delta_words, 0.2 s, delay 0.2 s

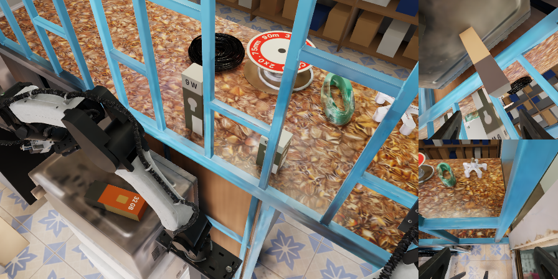R 399 503 235, 49 55 68, 81 0 -59, 94. L -337 674 571, 31 77 55, -38 -43 82, 66. Camera 828, 0 78 63, 100 0 0

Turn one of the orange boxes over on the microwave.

R right 0 L left 18 down 37 tipnear 13 ccw 12 tipright 15 close 1
